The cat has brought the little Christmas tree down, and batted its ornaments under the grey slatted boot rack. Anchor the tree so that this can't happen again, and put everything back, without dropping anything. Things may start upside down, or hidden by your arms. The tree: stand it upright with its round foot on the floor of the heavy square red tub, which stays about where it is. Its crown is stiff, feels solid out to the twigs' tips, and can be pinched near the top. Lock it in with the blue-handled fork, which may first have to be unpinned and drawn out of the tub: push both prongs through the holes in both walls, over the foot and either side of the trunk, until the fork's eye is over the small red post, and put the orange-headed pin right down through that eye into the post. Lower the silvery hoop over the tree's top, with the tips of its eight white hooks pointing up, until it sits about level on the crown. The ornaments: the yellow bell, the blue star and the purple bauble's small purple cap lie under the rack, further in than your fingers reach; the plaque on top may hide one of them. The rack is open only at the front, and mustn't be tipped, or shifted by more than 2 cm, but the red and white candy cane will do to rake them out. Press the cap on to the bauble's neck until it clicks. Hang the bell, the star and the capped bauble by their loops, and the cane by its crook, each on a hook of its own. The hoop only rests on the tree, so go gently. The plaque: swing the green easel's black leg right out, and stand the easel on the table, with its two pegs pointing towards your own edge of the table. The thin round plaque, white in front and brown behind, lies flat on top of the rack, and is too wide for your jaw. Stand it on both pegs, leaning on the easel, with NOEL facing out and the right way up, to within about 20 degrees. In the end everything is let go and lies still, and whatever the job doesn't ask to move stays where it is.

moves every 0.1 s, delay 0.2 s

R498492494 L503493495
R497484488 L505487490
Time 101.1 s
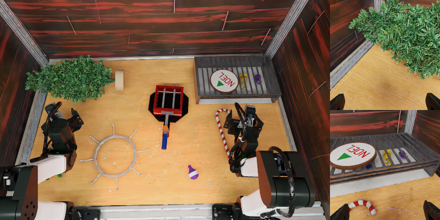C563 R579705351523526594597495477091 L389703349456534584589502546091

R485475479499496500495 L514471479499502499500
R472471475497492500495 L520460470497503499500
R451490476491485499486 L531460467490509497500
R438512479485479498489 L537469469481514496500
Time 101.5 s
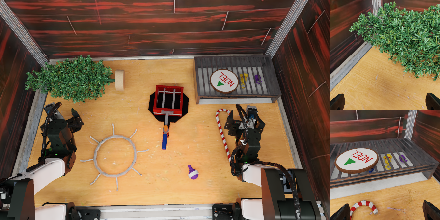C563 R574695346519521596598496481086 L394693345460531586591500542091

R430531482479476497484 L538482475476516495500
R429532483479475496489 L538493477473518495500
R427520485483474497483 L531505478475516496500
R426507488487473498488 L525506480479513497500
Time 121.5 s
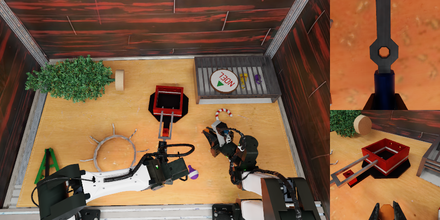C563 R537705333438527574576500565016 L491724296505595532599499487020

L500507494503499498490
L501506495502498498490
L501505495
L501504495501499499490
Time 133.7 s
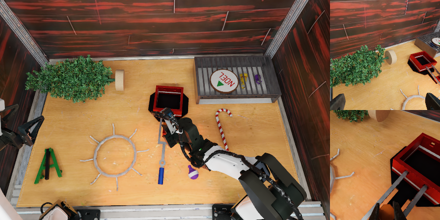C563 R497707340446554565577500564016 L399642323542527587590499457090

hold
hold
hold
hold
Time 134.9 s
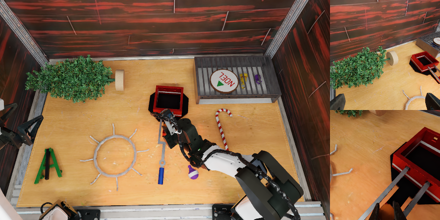C563 R497710340447556563577500564016 L399641323541527587590501457090

R501502500
R501502500
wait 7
R500504500
R500506500500500500490
R500510500501500501490
R500512500503500502490
R500510500503500502490
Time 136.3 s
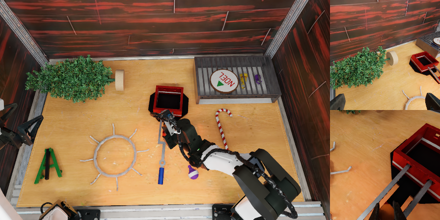C563 R497712340448557563577500564016 L399641323541527587590501457090

R499508500503500502490
R500505499
R500506499
R500506499
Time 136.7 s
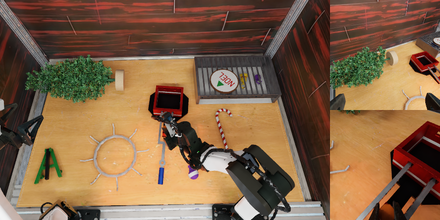C563 R497715340446554565577500564016 L399641323541527587590501457090

R500506499
R500506499500500499526
R500506499499500499526
R500505499499500499521
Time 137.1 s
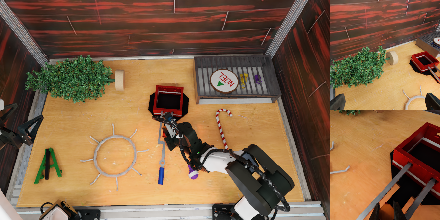C563 R497715340446553565577500564018 L399641323541527587590501457090

hold
hold
hold
hold
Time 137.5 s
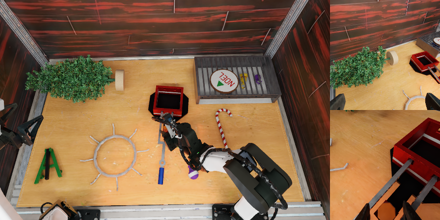C563 R497717340447555565577499564040 L399641323541527587590501457090

hold
R500493498
R502488497
R505474494
R508461491
R508455489
R508457488
R489471498501504501507
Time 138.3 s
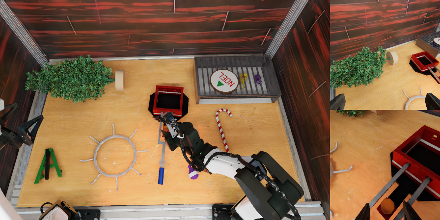C563 R498709338446553565577499564040 L399641323541527587590501457090

R470479507503508502507
R449488518506512504512
R441492527508516506509
R438487536511520509511
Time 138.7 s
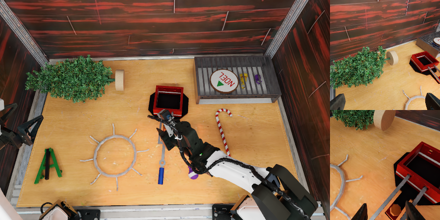C563 R490700336447551567578498563051 L399641323541527587590501457090

R437480539514522512506
R442477545515524514500
R448480548515525514500
R461488554514527514500
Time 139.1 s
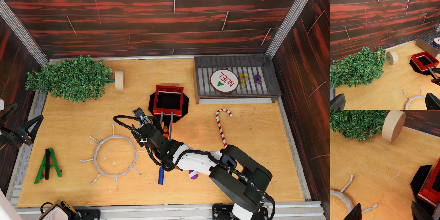C563 R470702343454545577585496553060 L399641323541527587590501457090

R472495557512528513500
R482500554510526512500
R488501550509524511500
R494501542508521509500
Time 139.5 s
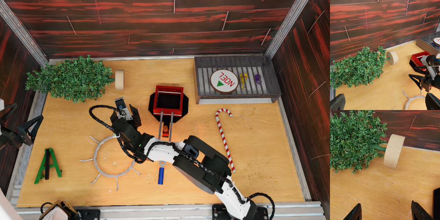C563 R454702358469530590595500532061 L399641323541527587590501457090

R497501536506518507500
R502503529504515505500
R504503525503513504500
R505504518502509502500
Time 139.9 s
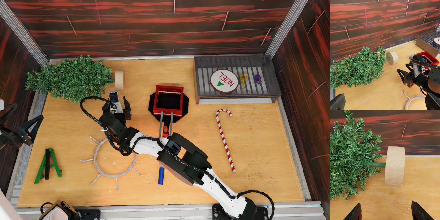C563 R447703370485519597599507514061 L399641323541527587590501457090

R505505513501507501500
R506505509500505500500
R506504508500504500500
R505503507
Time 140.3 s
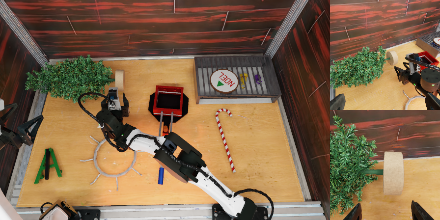C563 R447703373490517598599509508061 L399641323541527587590501457090

R505503507
R505503507
R505504506
R505504506
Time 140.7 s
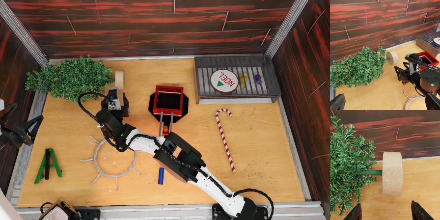C563 R447703373491517598599509507061 L399641323541527587590501457090

R505504506
R504504506
R504504506
R504503506
R504502505
R503502505
R503502505
R503501505
R503501505
R503502505
R502501504
R502502504
R502501504
R502501504
R502501504
R502502504
R502501504
R502502504
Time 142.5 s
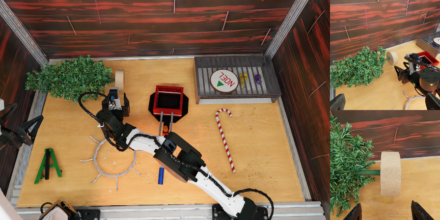C563 R448704374492517598599509507061 L399641323541527587590501457090

R503502504
R502502503
R502503506
R502504509
R502506516
R503508521
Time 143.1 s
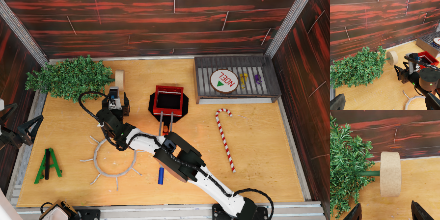C563 R448704374492517598599509506061 L399641323541527587590501457090

R502509524499501500494
R501510525499500500494
R499510522499499499495
R498511519
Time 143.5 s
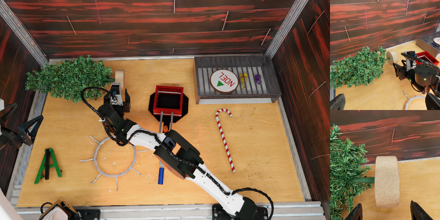C563 R449705381495516599599510503057 L399641323541527587590501457090

R497510515
R497508513498498499500
R497507510
R498506508
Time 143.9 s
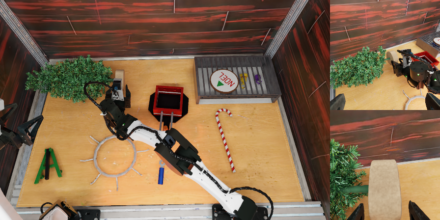C563 R449707387496516599599511502054 L399641323541527587590501457090

R498506506
R499506505
R498505503
R498504502
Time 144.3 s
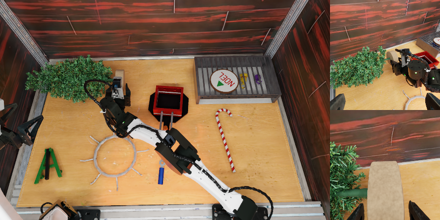C563 R449708389496517598599511502054 L399641323541527587590501457090

R498503502
R498503502
R498503502
R499503502
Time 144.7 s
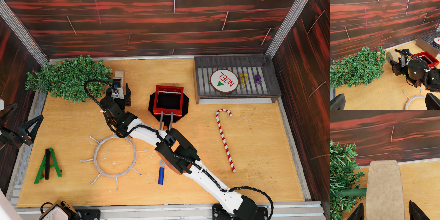C563 R449708389496517598599510502054 L399641323541527587590501457090

R499502502
R499502502
R500502502
R500502502
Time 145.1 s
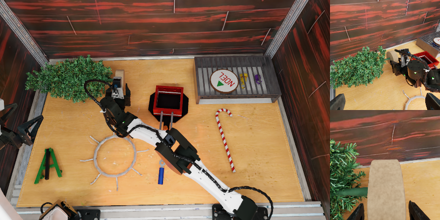C563 R449708389495517598599510503054 L399641323541527587590501457090

R500502502
R500502502
R500502502
R500502502
R500502501
R500502501
hold
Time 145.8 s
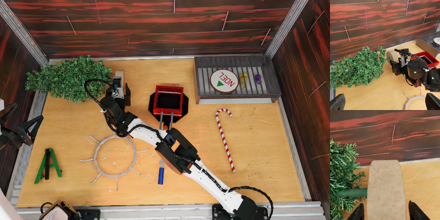C563 R449708389495518598599510503054 L399641323541527587590501457090

hold
hold
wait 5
R499499500500500500460
R499499500500500500460
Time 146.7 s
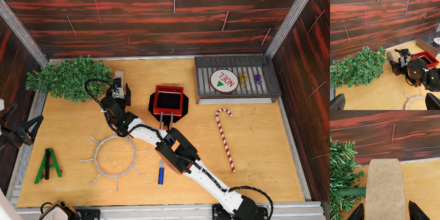C563 R449709390494518598599510504054 L399641323541527587590501457090

R500500500500500500465
R500500499500500500465
R500500499500500500465
hold
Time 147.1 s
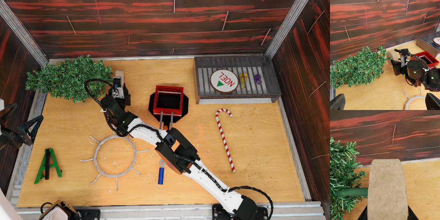C563 R448709390494518598599510504036 L399641323541527587590501457090

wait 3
R501496499500500501490
R501493498499499503490
R502485496498498507490
R503477494497496511490
R503470492496494516490
R501465490495493521490
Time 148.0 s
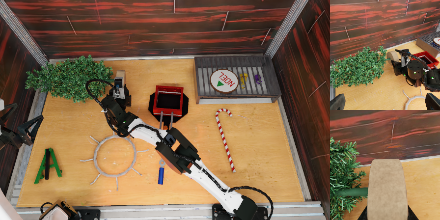C563 R449710389494519598599513503036 L399641323541527587590501457090

R499461489496492527490
R497456489496491532490
R496450490498491536490
R495443492499492540490
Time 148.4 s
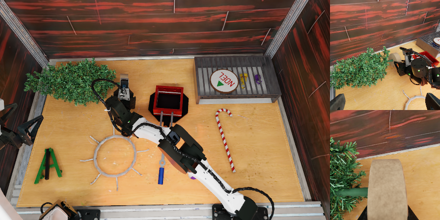C563 R452713386487529595597522507036 L399641323541527587590501457090

R494437493500493543490
R493431494501493545490
R492425495503494547490
R491419497504494549490
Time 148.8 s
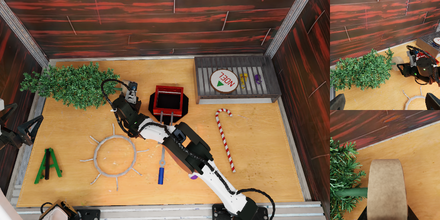C563 R455718381474539588591542508036 L399641323541527587590501457090

R491416497505495550490
R491415497505495551490
R492414497505495550490 L506494505501501499500
R492413497505494550490 L511488510502502499500
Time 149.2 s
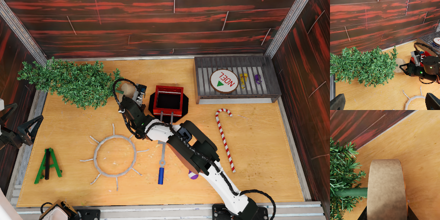C563 R456718378463540584579561505036 L399641323541527587590501457090

R493412497505494549490 L522473521504504498500
R493411497506494549490 L529460531507505497500
R493412496506494548490 L532448538509505497500
R494412496507494546490 L530440542511503496500
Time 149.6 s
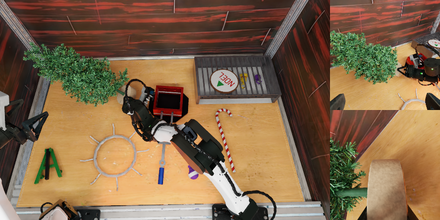C563 R457718375451536579559581499036 L405639326547526584587498452090

R494413496508494543490 L529438544512501496500
R495414496509495540490 L529439544511501495500
R496414497510496536490 L527440541511500495500
R497416497510496533490 L525442539511500495500
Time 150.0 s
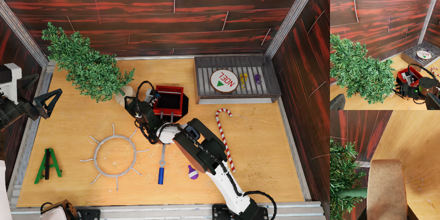C563 R457716373441528576535593493036 L419625339557518580581498442090

R498418498511497529490 L522449533510500495500
R498419499512497526490 L520454529510500495500
R499421500513498523490 L516461524509499496500
R499423501514499520490 L513465520508499497500
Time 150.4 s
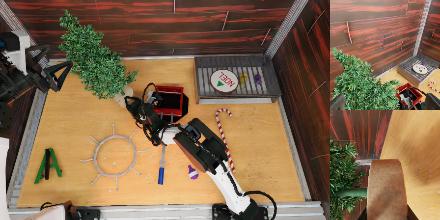C563 R456714371436522574520597489036 L429612351563510577578499437090

R499425501514499518490 L509469516507499498500
R499427501514499516490 L506473512507499498500
R500428501514500515490 L503479508506498498500
R500428501514500515490 L502484506505498499500
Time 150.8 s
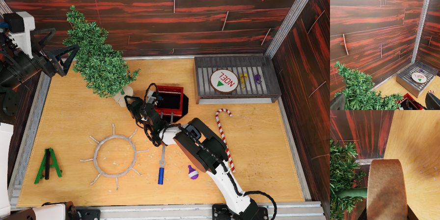C563 R456713371434519573515598488036 L435604357565505576576499435090

R500428502514500515490 L500485504505498499500
R500428502515500515490 L499486504505498499500
R500429502515500515490 L499487503504498499500
R500429502515500515490 L499488503504498500500
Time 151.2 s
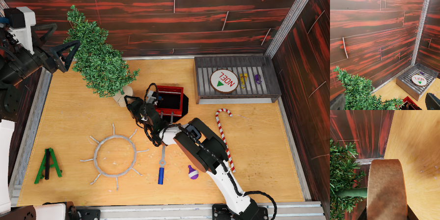C563 R456713371434519573514598487036 L436603358565504576576499435090

R500429502514500515490 L499488503504498500500
R500430502514500514490 L499489502504498500500
R500430502514500514490 L499490502504498500500
R500430501514500514490 L499490502504499500500
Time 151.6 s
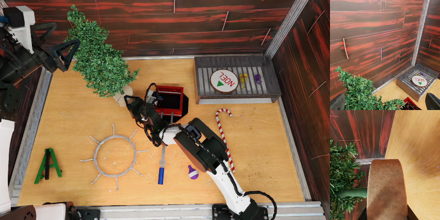C563 R456712371434518573514598488036 L436602358565503576576499435090

R500430502514500514490 L499490502504499500500
R500430502514500514490 L499490502504499500500
R500430502514500514490 L499490502504498500500
R500430502514500514490 L499490502504498500500
R500430502514500514490 L499490502504499500500
R500434501514500514490 L499490502503499500500
R500444501512500512490 L499491502503499500500
R500461500509500509490 L499492501503499500500
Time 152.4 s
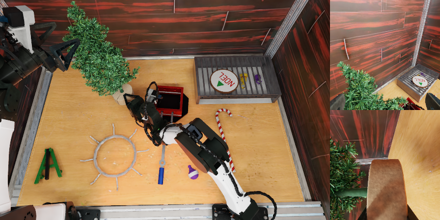C563 R455707371433514573511599491036 L435602358564503577577500436090

R500480500505500505490 L499493501
R501490500503500503490 L499493501
R501491500503500503490 L499493501
R501491500503500503490 L499493501
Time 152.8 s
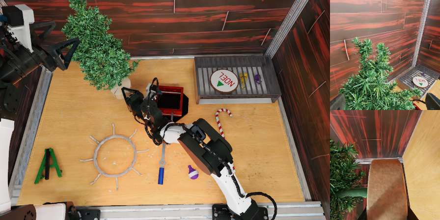C563 R455697372433504574504600497036 L435601358564502577577500436090

R500491500503500503490 L499493501
R500491500503500503490 L499494501
R500491500503500503490 L500495501
R500491500503500503490 L500497501
R500491500503500503490 L500498501
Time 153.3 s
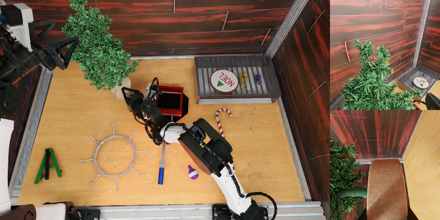C563 R455697372433504574504600497036 L435600358564501577577501436090

R500492500503500503490
R500494500502500502490
R500496500
hold
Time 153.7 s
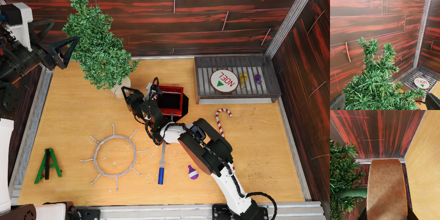C563 R455695372433502574502600499036 L435600358564501577577501436090

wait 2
L500500504
L501501507500499500500
L502503517500497500500
L502505524500495500500
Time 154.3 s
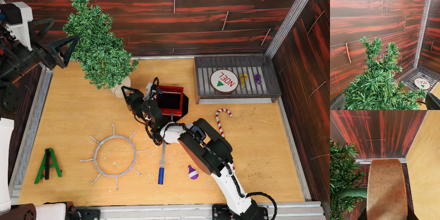C563 R455695372433501574501600500036 L435599359564501577577502436090

L504504527500495500500
L504503527500495500500
L507500522501497500500
L508498519
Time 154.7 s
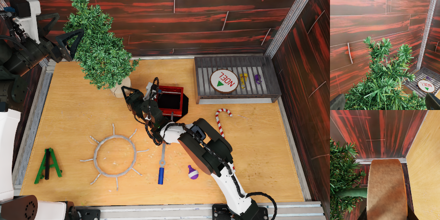C563 R455695372433501574501600500036 L437601366561501579579501439090

L509498518
L509499519
L508501519
L507502518
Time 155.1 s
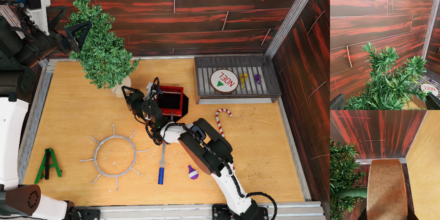C563 R455695372433501574501600499036 L441600372561500579579502439090

L506503516
L504504514
L503505512498498500500
L502506511498498500500
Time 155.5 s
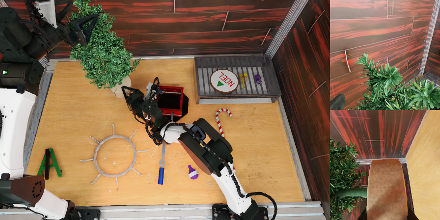C563 R455695372433501574501600499036 L445599378561499579579502439090

L501506509498498500500
L501507509497498500500
L499507507497498500500
R499499498 L499508507497498501500
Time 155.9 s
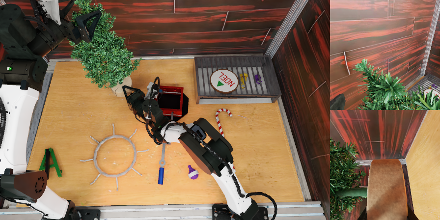C563 R456695373434501575501600499036 L446599379561498579579502439090

R498499498 L498509505497498501500
R498499498 L498509505497499501500
R498499498 L498509505
R498499498 L498509505
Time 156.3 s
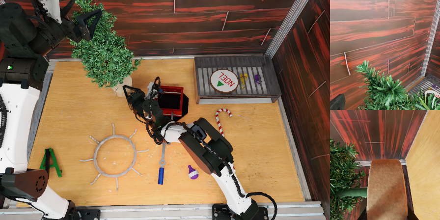C563 R457695373434501575501600499036 L446598380560498580580502440090

R498499498 L498509505
R498499498 L498509505
R498499498 L499509505
R498499498 L499509504
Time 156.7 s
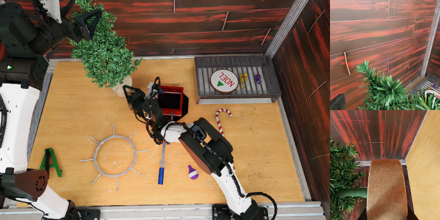C563 R457695373434501575501600499036 L446599380560498580580502440090

R498499498 L500508504
R498498497 L500507503
R498498498 L500507503
R498498498 L499507503
